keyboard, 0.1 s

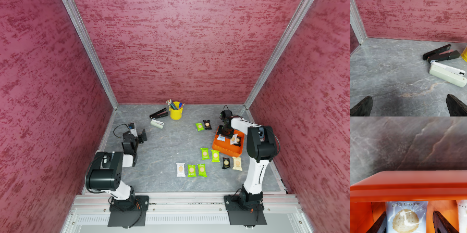R 359 874 555, 10 97 21, 91 -1 -41, 53. L -244 778 526, -6 28 96, 100 -5 7, 92. Camera 893, 1 77 64, 100 -1 0

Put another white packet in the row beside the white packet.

R> r1
